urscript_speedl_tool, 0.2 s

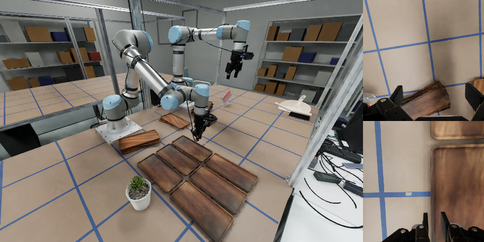R 106 534 724, 0 100 0, -69 0 -72, 22. L 343 238 1003, -7 100 1, -77 -5 -63, 87. Camera 592, 0 50 87, 100 0 0

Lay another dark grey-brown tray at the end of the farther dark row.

speedl(in_tool([0.000, 0.000, 0.000, 0.00, 0.00, 0.00]), a=5) # right
rq_move(190) # right
speedl(in_tool([0.000, 0.000, 0.000, 0.00, 0.00, 0.00]), a=5) # left
rq_move(0) # left
